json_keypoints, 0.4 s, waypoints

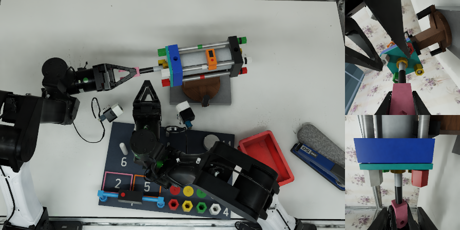R 355 36 146, 100 2 -1, 0 -1 -100, 38. L 398 80 151, 19 -98 3, 45 5 -89, 24. Camera -23 -23 990, 34 0 -94, 1 -100 1
{"right": {"points": [235.1, 33.8, 146.2, 355.2, 36.2, 174.7, 354.9, 35.3, 116.6]}, "left": {"points": [375.3, 197.5, 146.5, 407.2, 80.8, 131.2, 387.9, 78.5, 170.1]}}

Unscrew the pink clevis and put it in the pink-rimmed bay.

{"right": {"points": [284.0, 33.0, 153.0, 403.9, 35.5, 182.1, 404.1, 33.9, 125.0]}, "left": {"points": [375.6, 197.4, 146.9, 402.3, 80.1, 142.0, 393.4, 79.0, 159.9]}}
